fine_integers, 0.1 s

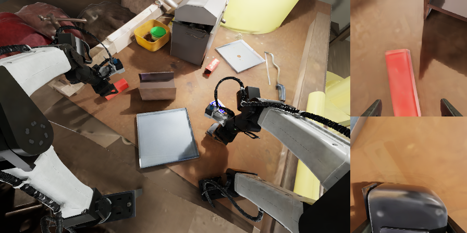R 204 -246 39, 12 15 -98, 65 -76 -3, 68. L 471 193 74, 34 -31 -89, -88 -45 -17, 70. Camera 56 3 552, 42 -13 -90, -15 -99 7
20371,-24591,3935,-28441,-10493,-2583,6840,47083,19307,7447,25018,-16054,7118,7012

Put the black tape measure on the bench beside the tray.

21603,-25534,2592,-27518,-12172,-3377,4689,47362,17930,8183,23166,-18317,10101,7044
